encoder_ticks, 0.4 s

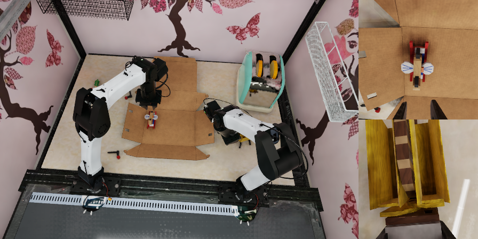R joints 28 89 50 -55 30 100, 242 -270 56, 20 -46 -86, -94 -35 -2, 46. L joints -30 116 105 -81 0 -32, 323 108 125, -2 2 -100, 0 -100 -2, 27. Camera -184 -35 915, 50 1 -87, 6 -100 2
2370,3055,2618,1423,2388,3181,46,1702,3366,3241,1128,2046,1688,27

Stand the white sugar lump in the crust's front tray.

2370,3058,2614,1430,2389,3180,71,1702,3366,3241,1128,2046,1688,26
